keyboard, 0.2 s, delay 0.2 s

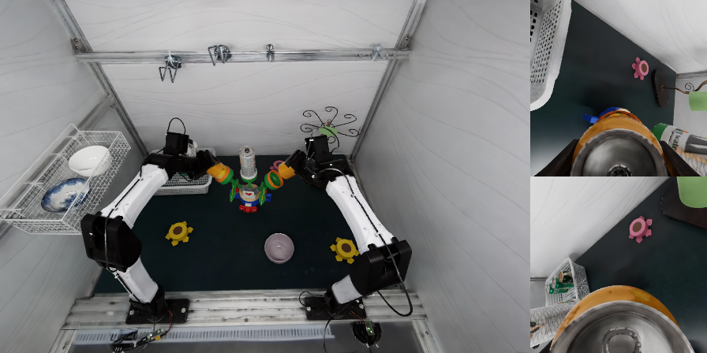R 110 584 545, -30 66 69, 71 64 -30, 66. L -214 629 591, 46 68 58, 76 -64 14, 66. Camera 882, 0 76 65, 100 0 0

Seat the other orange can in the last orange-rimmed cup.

R> x40 L> x40
